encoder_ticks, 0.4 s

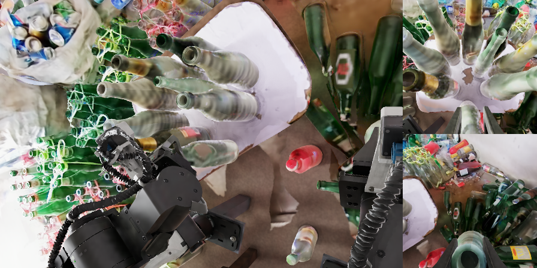R joints 7 65 65 -41 -1 -1, 331 -154 259, 75 12 -65, 16 -99 0, 30. L joints -33 72 80 -85 -42 -73, 244 173 266, 51 46 -73, 69 -72 3, 26. Camera 346 -132 694, -13 49 -86, 16 -85 -50
2131,2782,2788,1582,2032,2034,30,1667,2868,2959,1085,1575,1223,26

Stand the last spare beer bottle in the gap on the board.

2131,2782,2788,1582,2032,2034,25,1667,2879,2959,1105,1524,1204,20
